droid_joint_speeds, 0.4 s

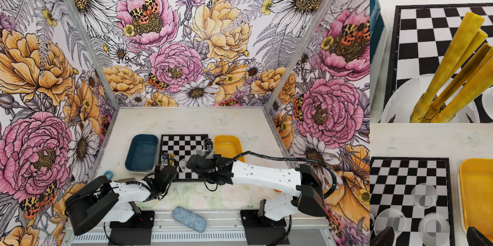R joints 68 86 65 -43 44 55, 237 -36 183, 77 2 -64, 3 -100 0, 83. L joints -50 74 15 15 -33 -30, 248 152 52, 80 -11 -59, -11 -99 3, 60. Camera -126 68 879, 64 -1 -77, -1 -100 1

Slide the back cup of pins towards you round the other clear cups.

[0.00, 0.00, 0.00, 0.00, 0.00, 0.00, 0.09, 0.00, 0.01, -0.01, 0.02, -0.02, 0.00, 0.39]
